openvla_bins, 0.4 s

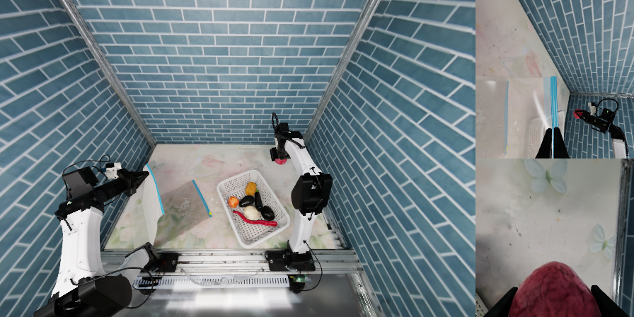R 245 -5 827, 18 33 93, 98 -16 -13, 69. L -392 65 612, 44 -37 82, 37 -76 -54, 3. Camera 801, 1 -64 -77

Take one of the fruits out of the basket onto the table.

159 126 163 129 126 127 78 128 129 129 127 128 128 0
